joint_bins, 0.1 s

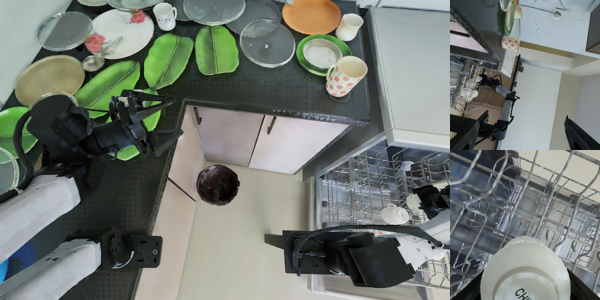R joints -71 184 125 -8 2 2, 172 -792 -303, 10 -39 -91, -96 -27 1, 75. L joints 3 68 19 35 68 -88, 269 117 181, 42 -90 -9, 21 0 98, 92. Camera 54 -3 553, 36 2 -93, 2 -100 -1

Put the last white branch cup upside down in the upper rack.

128 127 128 128 128 128 254 128 128 128 128 128 128 254
